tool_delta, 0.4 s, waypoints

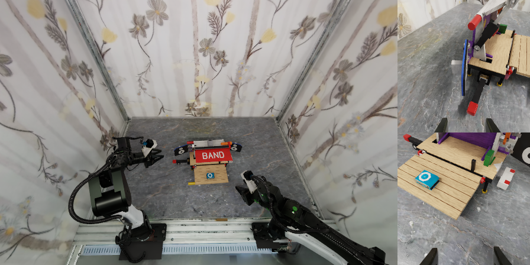R 217 767 305, -47 57 67, 81 -1 58, 51. L -199 750 469, 82 38 42, 46 -1 -89, 35. Camera 893, 1 77 64, 100 -1 0

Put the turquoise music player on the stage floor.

R512497496502505500499 L500500500499500501501
